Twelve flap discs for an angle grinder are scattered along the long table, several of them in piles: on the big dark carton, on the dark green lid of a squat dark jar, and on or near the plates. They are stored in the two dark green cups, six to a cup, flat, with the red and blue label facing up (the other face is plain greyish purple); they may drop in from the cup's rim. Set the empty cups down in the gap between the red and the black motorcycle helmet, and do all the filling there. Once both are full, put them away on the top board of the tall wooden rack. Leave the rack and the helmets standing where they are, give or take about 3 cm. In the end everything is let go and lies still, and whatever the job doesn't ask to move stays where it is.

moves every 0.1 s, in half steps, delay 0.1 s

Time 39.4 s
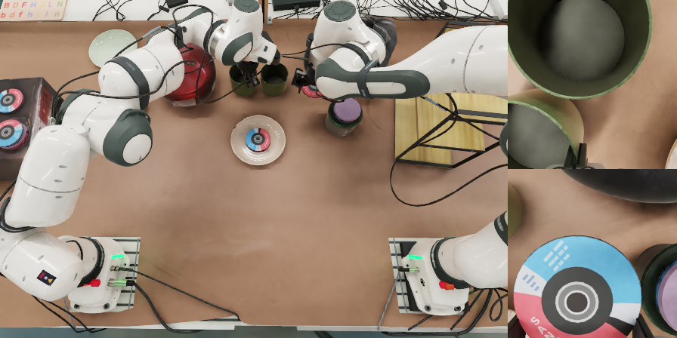C572 R542723387501600503598499478087e617607304 L488744410501600499546499411005e416648318

L507514508503500500515
L504510505502500501515
L502504504502500501515
L502502504502500501505
L502490504
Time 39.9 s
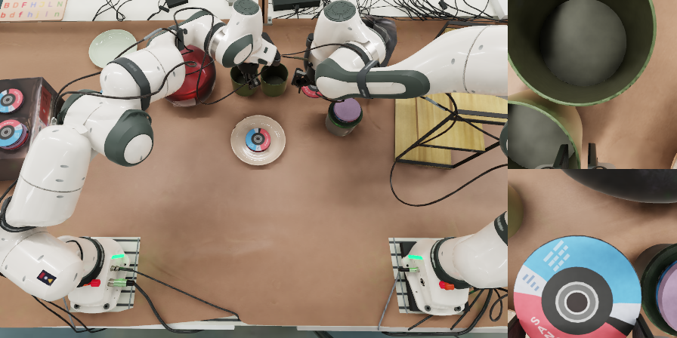C572 R542723387501600503598499478087e617607304 L488746411502600500546499411019e416649319

L502478504
L499458504
L499442502
L486422492499496502500
L472404481498492503500
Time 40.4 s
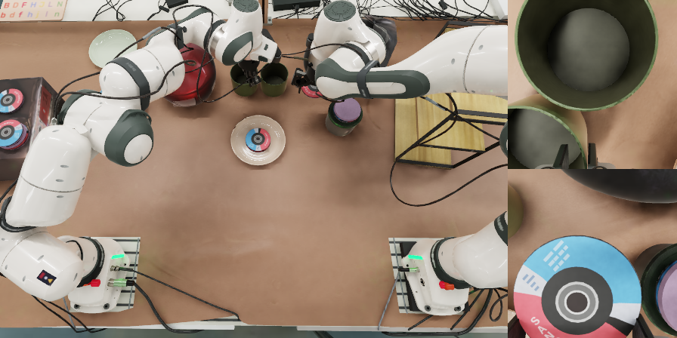C572 R542723387501600503598499478087e617607304 L489741413503600502546500411019e415647318

L462402473496488505500
L442408460495484504540
L424418448494480505540
L410426440492478504540
L423444443494480505540
